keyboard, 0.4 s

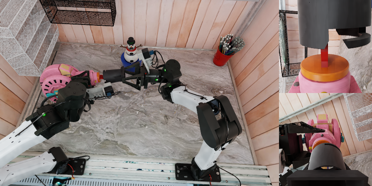R -48 564 410, -99 -10 -5, -9 37 92, 73. L -187 560 384, 8 33 94, 10 94 -33, 60. Camera 853, 2 86 50, 100 -2 0

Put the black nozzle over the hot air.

R> x12 L> x13
